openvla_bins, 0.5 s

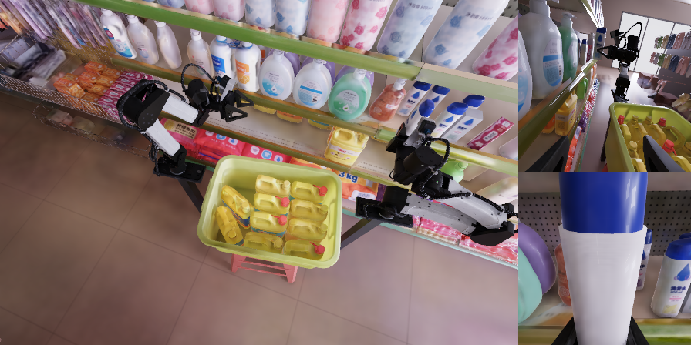R 484 -143 797, 34 -84 43, 94 31 -14, 37. L -42 -234 902, 95 23 -22, -31 74 -60, 67. Camera 1077, 0 -46 -89

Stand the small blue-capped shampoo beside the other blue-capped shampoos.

139 127 127 133 126 140 0 128 128 128 128 128 128 185
